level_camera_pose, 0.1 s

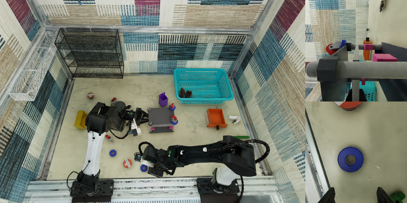R 10 944 257, -34 93 10, 23 -2 97, 55. L 5 901 510, 99 0 -16, 1 100 1, 6. Camera 982, 1 82 57, 100 -1 0
R503736314466593510523498597055 L501725377599500484501600501006

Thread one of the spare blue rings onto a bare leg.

R498733314458590510523500597056 L501725377599500484501600501000
